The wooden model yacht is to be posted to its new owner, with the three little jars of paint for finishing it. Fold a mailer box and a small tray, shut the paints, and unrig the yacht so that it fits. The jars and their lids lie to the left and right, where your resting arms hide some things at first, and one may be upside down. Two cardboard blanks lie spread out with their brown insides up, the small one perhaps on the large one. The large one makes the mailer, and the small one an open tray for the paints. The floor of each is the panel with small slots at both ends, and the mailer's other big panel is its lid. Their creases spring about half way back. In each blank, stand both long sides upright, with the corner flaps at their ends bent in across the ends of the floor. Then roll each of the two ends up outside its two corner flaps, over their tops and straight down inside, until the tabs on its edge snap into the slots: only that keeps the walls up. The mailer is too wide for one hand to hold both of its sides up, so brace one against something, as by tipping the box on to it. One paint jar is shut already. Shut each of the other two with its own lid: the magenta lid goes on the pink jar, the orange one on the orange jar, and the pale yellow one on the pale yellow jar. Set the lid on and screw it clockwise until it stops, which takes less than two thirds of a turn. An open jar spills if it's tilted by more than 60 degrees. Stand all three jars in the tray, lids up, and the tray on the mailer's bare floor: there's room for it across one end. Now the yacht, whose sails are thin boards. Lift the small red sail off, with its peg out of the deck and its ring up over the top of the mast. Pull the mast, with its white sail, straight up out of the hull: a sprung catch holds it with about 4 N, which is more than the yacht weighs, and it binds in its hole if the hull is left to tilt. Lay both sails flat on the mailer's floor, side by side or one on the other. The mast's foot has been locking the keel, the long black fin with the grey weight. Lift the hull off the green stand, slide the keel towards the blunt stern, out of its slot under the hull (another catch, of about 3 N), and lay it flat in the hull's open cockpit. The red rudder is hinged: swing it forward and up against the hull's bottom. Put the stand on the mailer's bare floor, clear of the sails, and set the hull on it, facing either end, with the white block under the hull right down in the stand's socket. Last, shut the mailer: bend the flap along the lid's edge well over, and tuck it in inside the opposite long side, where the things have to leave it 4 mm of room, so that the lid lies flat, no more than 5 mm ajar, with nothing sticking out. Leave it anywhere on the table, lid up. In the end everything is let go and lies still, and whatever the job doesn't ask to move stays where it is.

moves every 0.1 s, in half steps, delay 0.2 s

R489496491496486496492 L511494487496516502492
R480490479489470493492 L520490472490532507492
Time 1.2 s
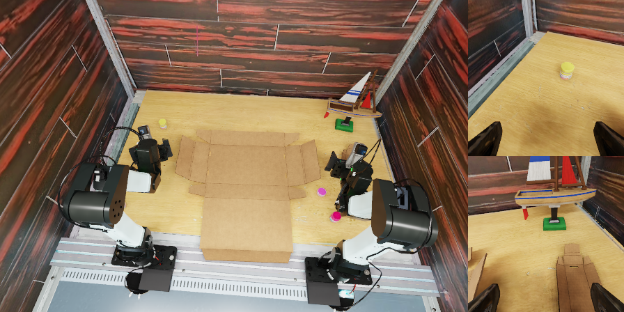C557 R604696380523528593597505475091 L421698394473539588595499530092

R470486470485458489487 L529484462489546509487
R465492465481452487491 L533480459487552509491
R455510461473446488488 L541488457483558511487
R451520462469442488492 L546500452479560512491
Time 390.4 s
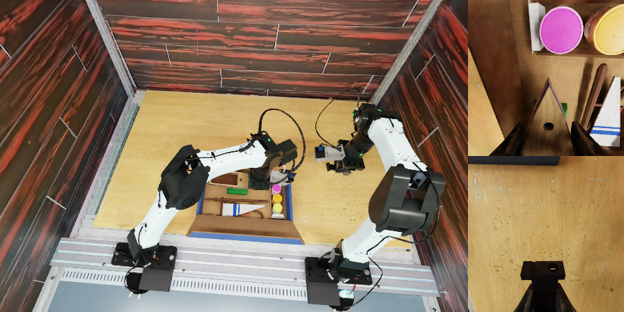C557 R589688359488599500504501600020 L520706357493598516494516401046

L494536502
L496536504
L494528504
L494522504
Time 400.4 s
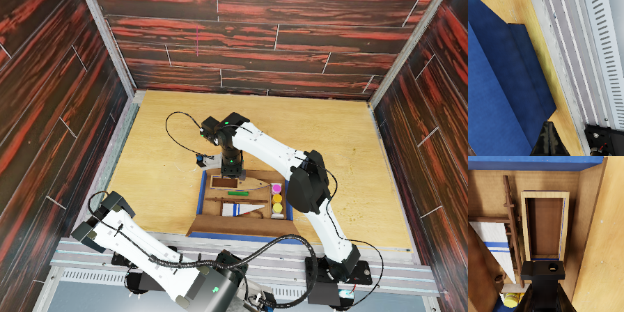C557 R501695358505600499505501600020 L502669283525582551460557428000

R500508500 L518492527513492493500
L518492523511494491500
L515490517511496491500
L515488513509498491500
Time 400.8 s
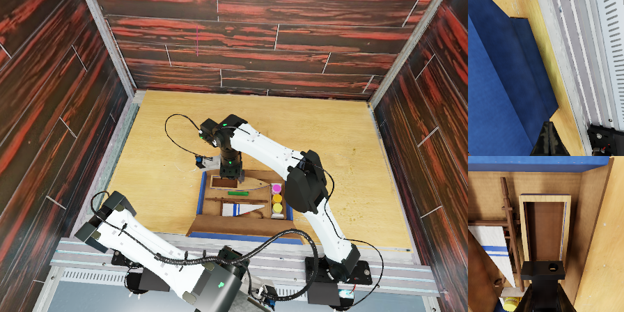C557 R500697358505600498505501600020 L503670285522582553462558428000

L517484509509498489500
L517484509509498489500
L517484509509498489500
L517484509509498489500
L515486507507498491500
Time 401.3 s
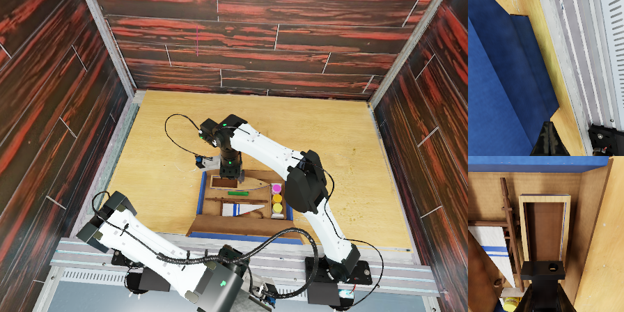C557 R500697358505600499505501600020 L503671286522581554462558428000

L512488503505498492500
L508488501502498494500
L506490500
L502494498
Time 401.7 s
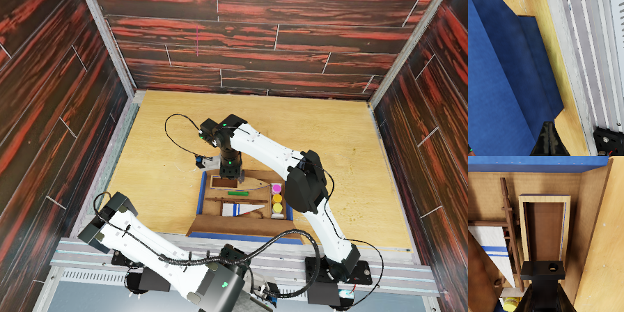C557 R500697358505600499505501600020 L504670287523578558464562431000

hold
hold
hold
hold
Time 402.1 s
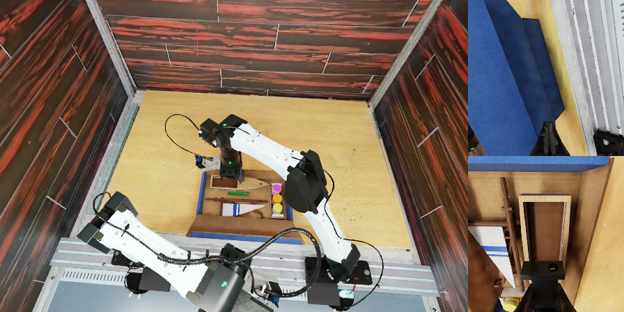C557 R500697358506600498505501600020 L505669287525578558466563430000

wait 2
R486506501
R472516502
R460526503
R454536502498500502490
R468546496498502496490
R480548498497502492490
R486534501498502494490
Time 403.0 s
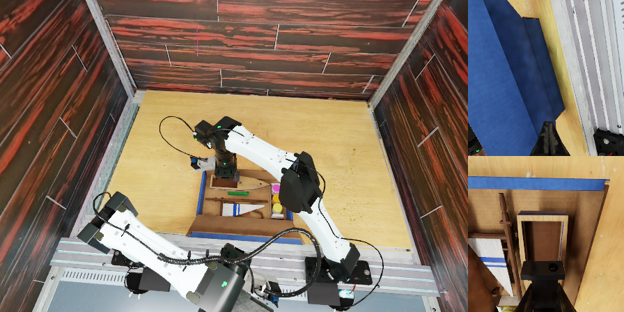C557 R496700358505600500504500600020 L505669287524578558465563430000

R490522503
R494518502
R496522500500502494490
R496530500499502492490
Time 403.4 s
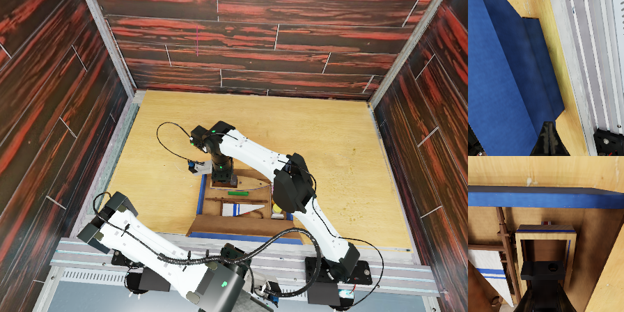C557 R494705358507600498504501600020 L505669287524578558465563430000

R496538500499502492490
R498530498499500492490
R498520498
R498516500
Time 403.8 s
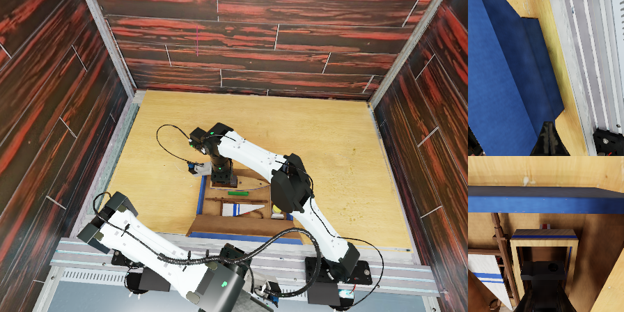C557 R494707358509600498505501600020 L504669287524578558465562430000

R498516498
R498516498498502498514
R496516498498502498508
R496514498498500498505
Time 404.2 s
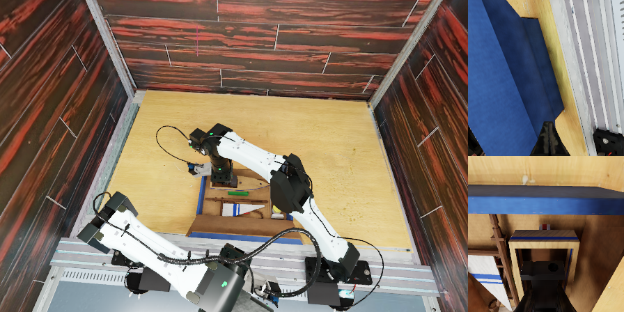C557 R494708358510599499505501600021 L504669287524578558465562430000

R496512498
R496502500
R496494502
R498494502
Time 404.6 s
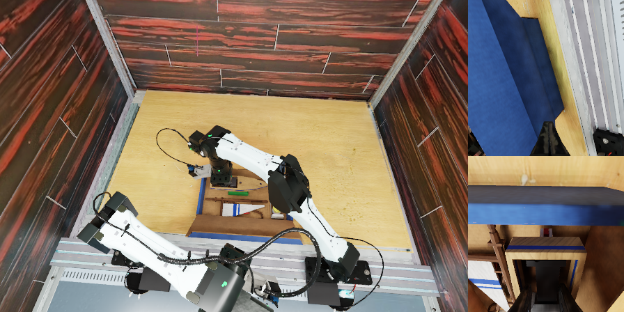C557 R494710358512599498505502600027 L504669287524578558465562430000

hold
R504502498
R504488498500500502500
R504474498500500504500
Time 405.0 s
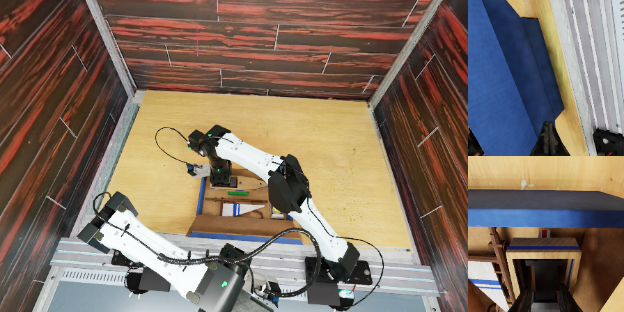C557 R493709358511599499505501600027 L504669287524578558465562430000

R504462500501500508500
R504448500501500510500
R525414486505498514500
R544380473509496517500
R561382481520488525500
R559404506533480534500
R556446526539476537500
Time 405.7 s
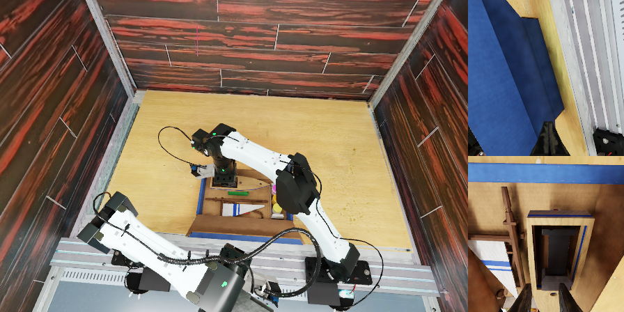C557 R498701354510599499504501600027 L504669287524578558465562430000

R547472542543472537500
R536478551549470538500
R530472554551468540500
R528464554553468540500
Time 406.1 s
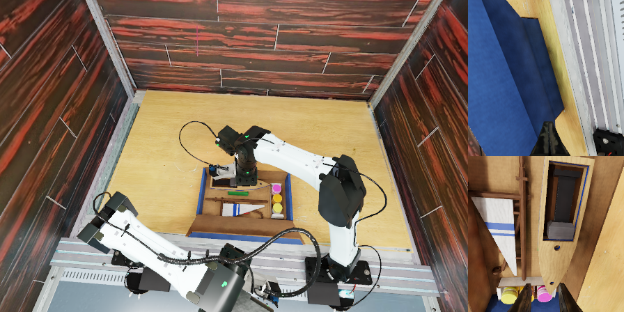C557 R512695352497599510495490599027 L504669287524578558465562430000

R528458554555468542500
R528458552555468540500
R528458546553466540500
R526456546553464540500
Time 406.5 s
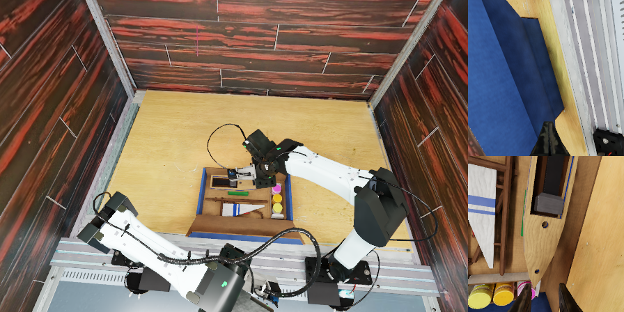C557 R522695355482594527487470594027 L504669287524578558465562430000

R527454544555464540500
R527454540555462540500
R527450538557460540500
R527446536557460538504
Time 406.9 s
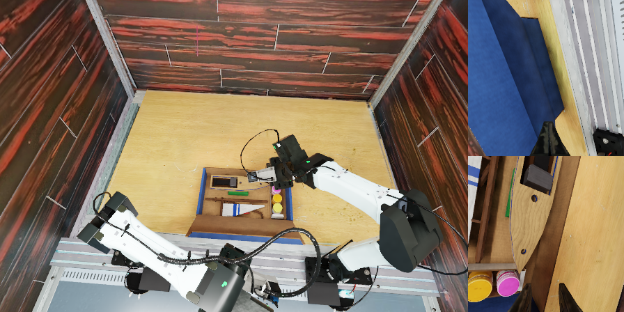C557 R532695359465584541483452586027 L504669287524578558465562430000

R527444532559458538500
R526444528561458537500
R528444524561458535500
R530442522563458535500
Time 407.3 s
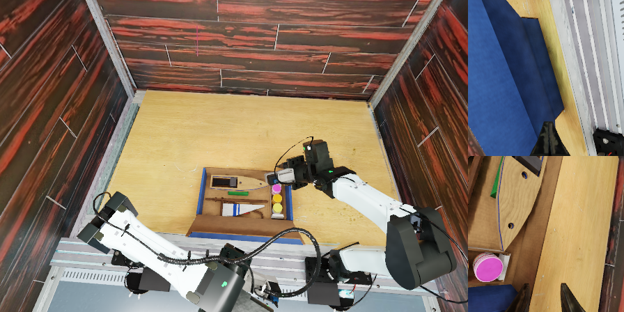C557 R542695363448570549482435574031 L504669287524578558465562430000

R532438520565456533500
R533446515563456531500
R533450509563456531500
R530450504560458529500
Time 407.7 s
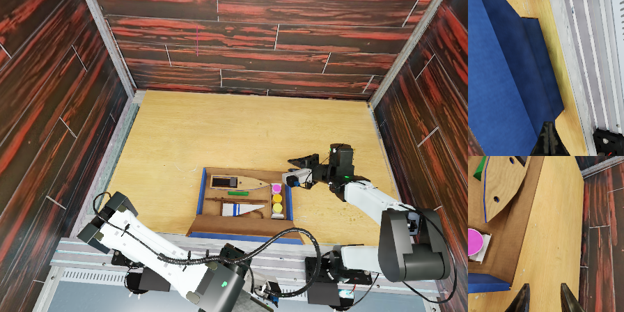C557 R551692368432549555487419557031 L504669287524578558465562430000

R526452498556460526500
R522450494552466520500
R509454491543472513500
R510458493539476509500
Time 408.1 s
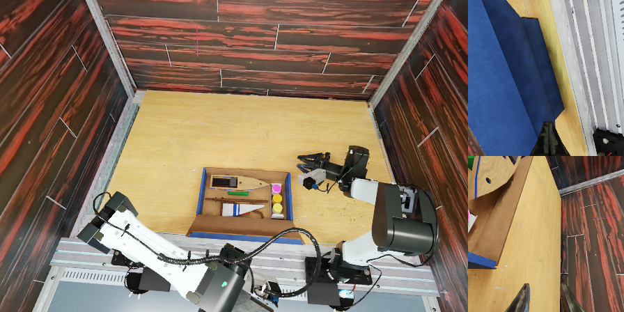C557 R558690371420528553494408540031 L504669287524578558465562430000

R512464495535480509500
R518470499531484508500
R518470499531486508500
R516466499529486508500
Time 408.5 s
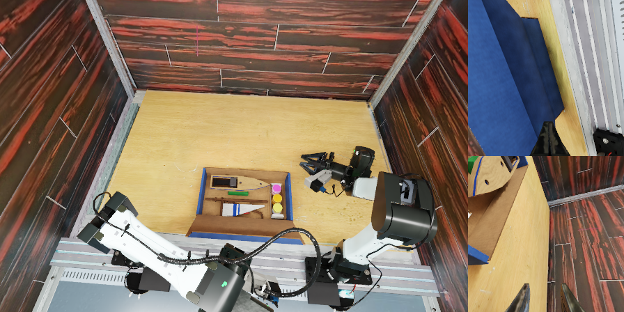C557 R560688371414517548497404529031 L504669287524578558465562430000

R518468499527486508500
R516472499523488506500
R512472497520490502500
R506472496516492501500
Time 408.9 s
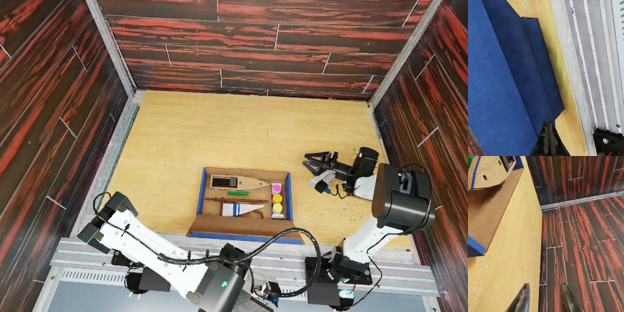C557 R562688371412510546500402521031 L504669287524578558465562430000

R504476496514494499500
R504480496510496499500
R504482496510498499500
R504484498508498499500
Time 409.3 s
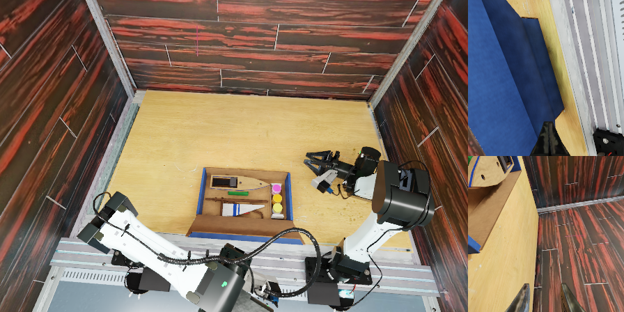C557 R563686371410507544501401517031 L504669287524578558465562430000

R502488498
R502494498
R500496498
hold
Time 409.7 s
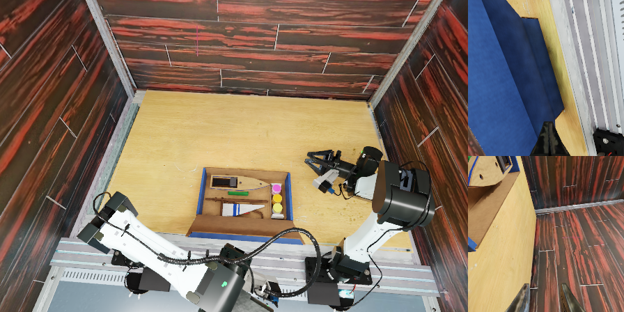C557 R563685371410505543501401514031 L504669287524578558465562430000

hold
hold
hold
hold
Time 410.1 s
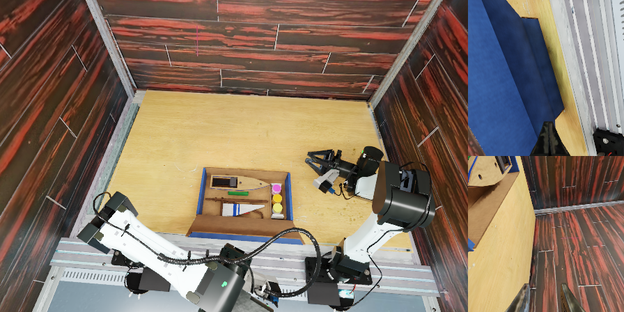C557 R563684371410505543500401513031 L504669287524578558465562430000

L500488528502492494500
L500476556503484488500
L500466574503478484500
L501460586503474482500
L501458588501472482500
L502464582499474486500
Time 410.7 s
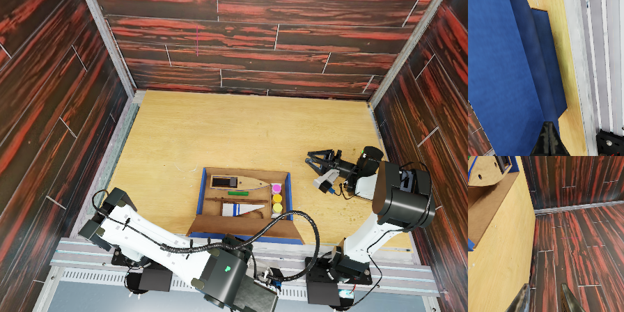C557 R563684371410505543500401513031 L505667295521577560473563427000

L504468582495472488500
L504470584491470489500
L503476568489474491500
L503490568486472495500
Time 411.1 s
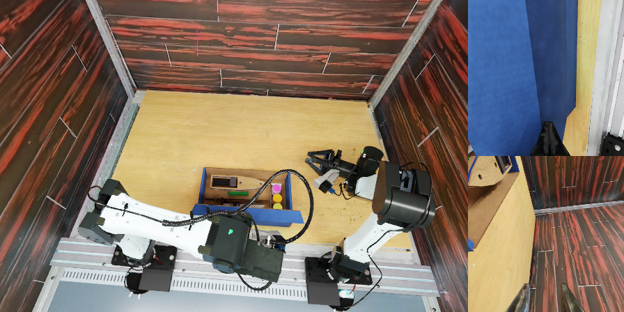C557 R563684371410505543500401513031 L505663308514577562488563423000

L505504568482472497500
L504512552484478499500
L500518552480476496500
L498522552477474490500
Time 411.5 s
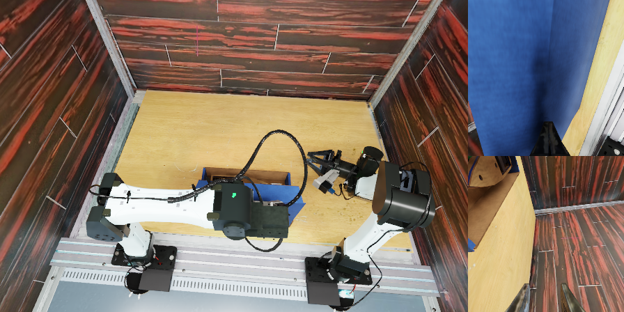C557 R563684371410505543500401513031 L505661321506581559504558419000

L501526560473468484500
L497532570472464480500
L501538564470466478500
L500544558468468478500
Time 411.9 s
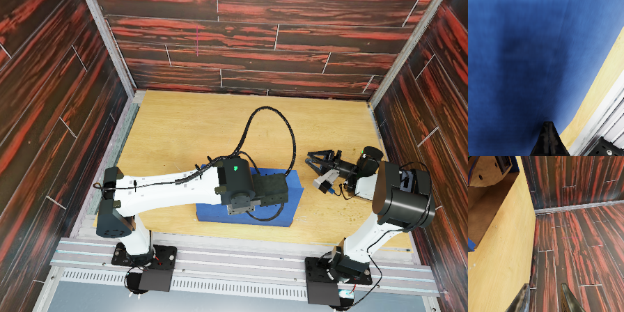C557 R563684371410505543500401513031 L503665332499587550520549415000

L500556554467470483500
L498564552465470485500
L499566544465474487500
L501560536467478489500
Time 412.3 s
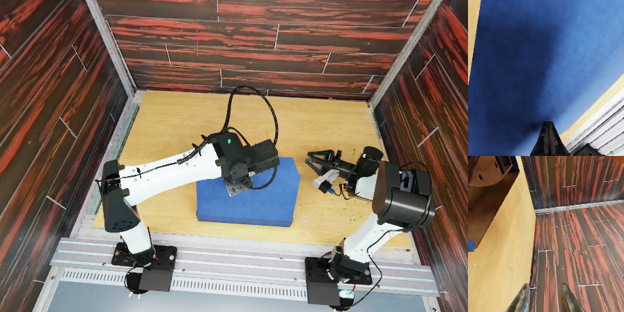C557 R563684371410505543500401513031 L500670343498593537541534416000

L502550526471482490500
L505536514479490492500
L505528510483492491500
L505524510485492491500
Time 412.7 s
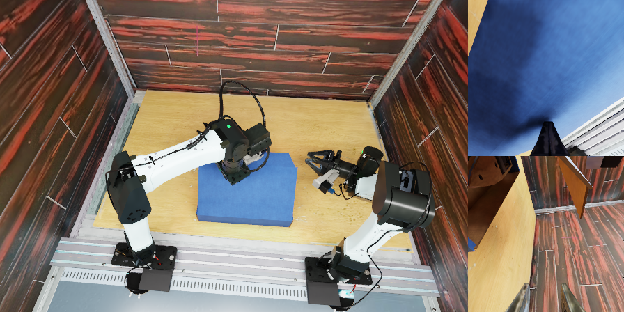C557 R563684371410505543500401513031 L498678350496597522554521418000

L503526512487492493500
L503528512488492495500
L503526510490494497500
L503524510490494497500
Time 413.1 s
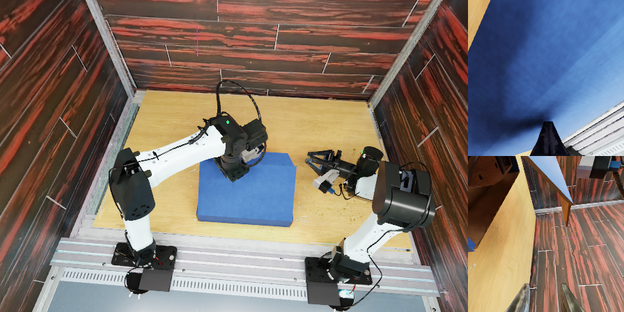C557 R563684371410505543500401513031 L498681352498599516558514420000

L501522510490494497500
L501520510490494495500
L503514508494496494500
L504508506496498496500
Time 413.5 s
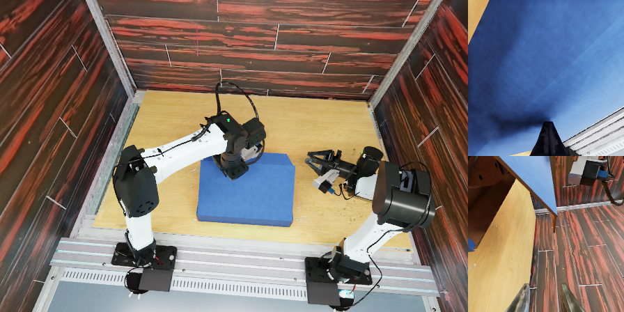C557 R563684371410505543500401513031 L497684353497599511561511421000

L506506502
L506506502
L506504502
L506504502
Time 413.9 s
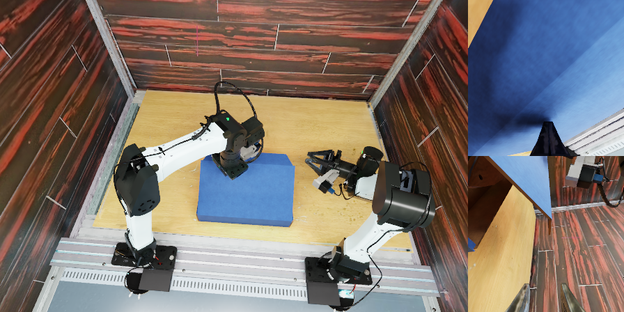C557 R563684371410505543500401513031 L497685354497600510562509422000

L506504504
L504502504
L504500504
hold
hold
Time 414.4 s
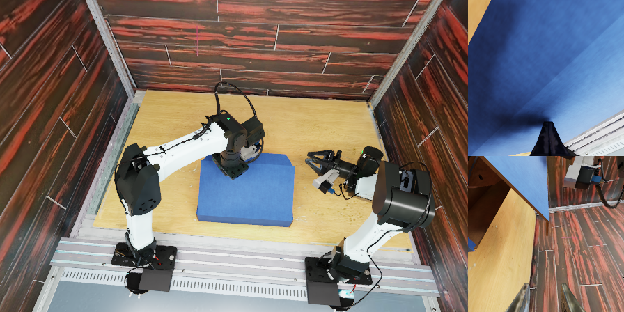C557 R563684371410505543500401513031 L497686354498600509562508422000

hold
hold
hold
hold
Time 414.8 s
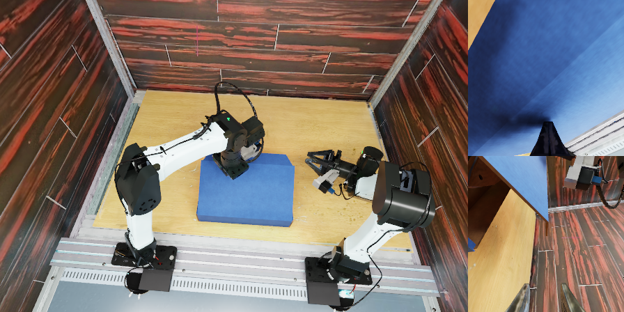C557 R563684371410505543500401513031 L498686354498600509562508422000

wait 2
R473500512498498500500
R447500520498496502500
R452500522
R453502518496496502500
R461500515498496502500
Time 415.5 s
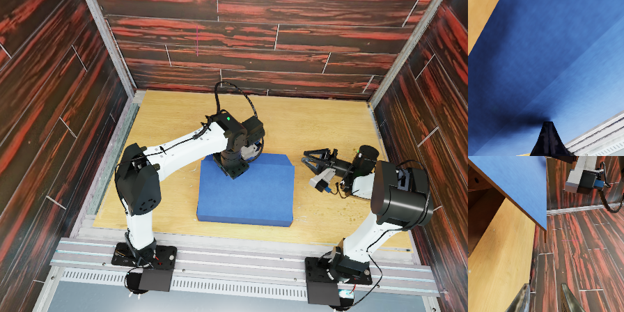C557 R558684372409505540500401513031 L498685354499600509562508422000

R463500513
R464500507498494502494
R474500504498496502494
R480500500498496502500
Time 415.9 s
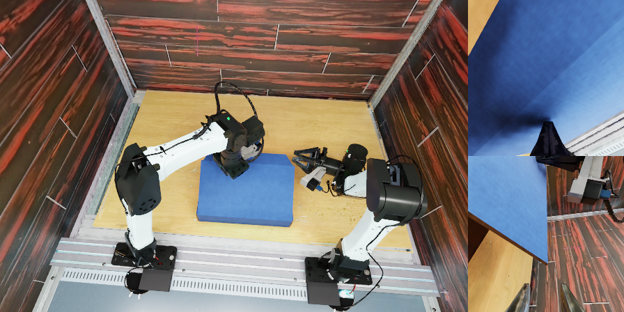C557 R551684372407505537500401514030 L498685354499600509562508422000

R484500499
R486502497498498502500
R485502493498498502500
R485502491498496502500
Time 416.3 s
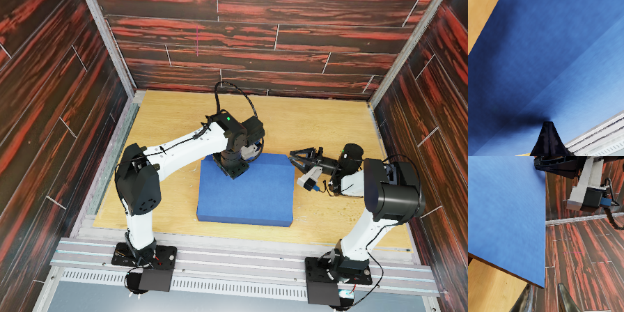C557 R548683371406505534500401514025 L498685354499600509562508422000

R485502491
R490500495
R494502498
R496500500
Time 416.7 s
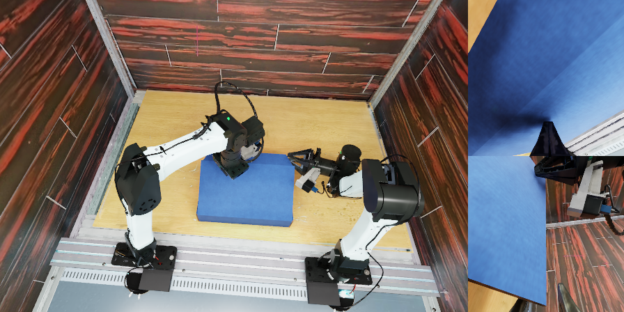C557 R546683370405504532500401514025 L498685354498600509562508422000

hold
hold
R498500502500500500475
R498500502500500500475
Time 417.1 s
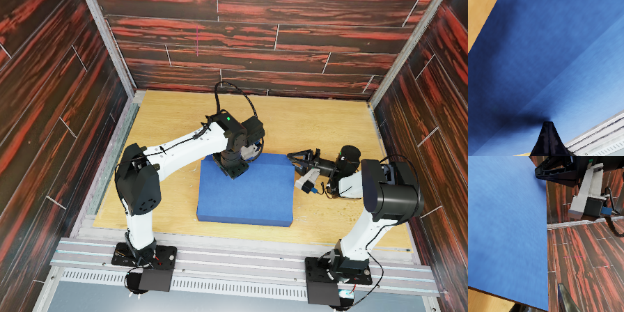C557 R546683369405504532500401514025 L498685354498600509562508422000

R498500502500500500492
hold
hold
hold
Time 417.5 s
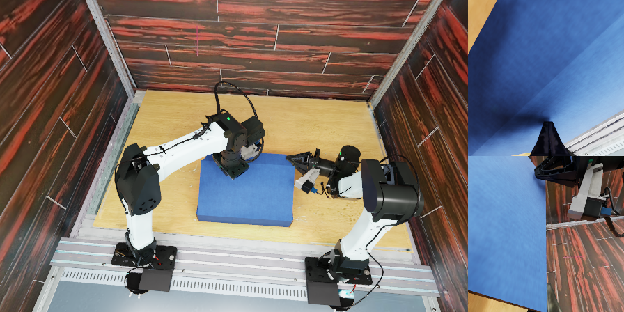C557 R545683369405504532500401514002 L498685354498600509562508422000

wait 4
R500508502482500501499 L500502500
R500514502466500503499 L500504502
R500520502452500504499 L500506502
R500518498446500504499 L500506502498498500500
R502518496442500504499 L500508504
R502520494438500505499 L500510504
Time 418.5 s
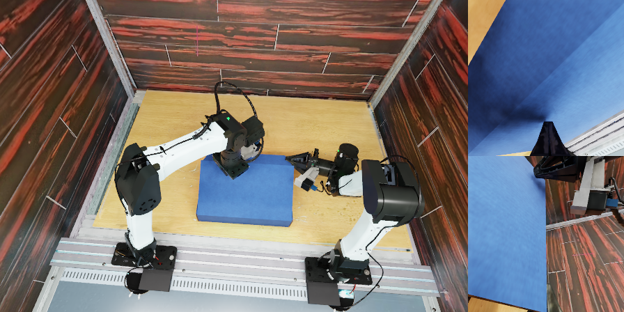C557 R545686370405508531502404528002 L497685354498600509562508422000

R503520492438500505499 L502508504
R503518492438500503499 L502506502
R503516490438502503499 L502508502498498498500
R505514488440502503499 L504510504
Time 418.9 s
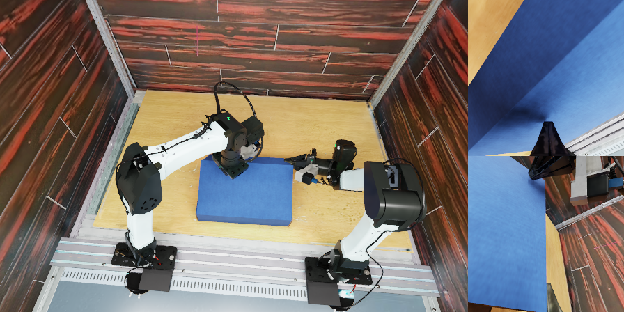C557 R545689370405514528503416554002 L497686355498600508563508422000

R505516484438502503499 L504510504
R505516484438502503499 L504510504
R505518484438502503499 L504510504
R505522484436502503499 L504510504498498498500
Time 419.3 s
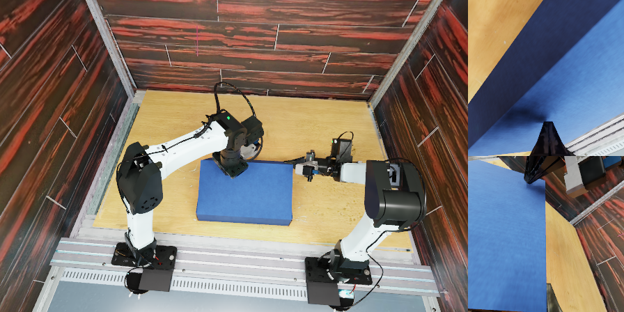C557 R544691369405520522504434575002 L497687355498600507563507423000

R507522481434502503499 L504510504
R507520481432502503499 L504512504
R506518477432504503499 L504510504
R506516477432504503499 L504508504498498498500
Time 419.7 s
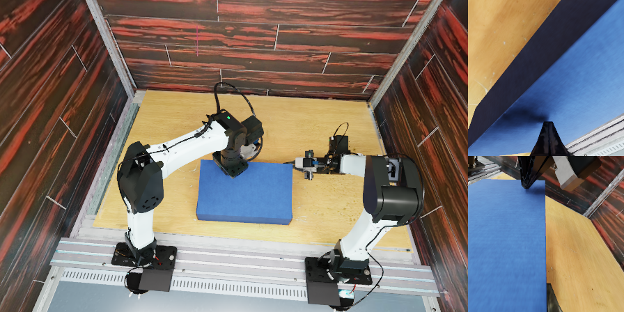C557 R544693368404523516504456590002 L497688356498600507564507423000

R506516475432504503499 L504514506
R506520477428502504499 L505522508494496498500
R507528481436502503499 L505526510494496498500
R507532485444502502499 L505526510494496498500
